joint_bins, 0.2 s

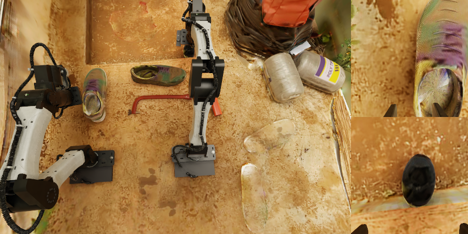R joints -2 129 115 -56 -1 3, 522 -243 97, 34 2 -94, -8 -100 -5, 90. L joints 2 63 53 -56 -7 -6, 247 259 154, 39 14 -91, 17 -98 -7, 35. Camera -36 -118 853, 25 -4 -97, -6 -100 3

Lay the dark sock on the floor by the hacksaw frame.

128 130 130 126 129 128 244 128 128 128 128 128 128 99
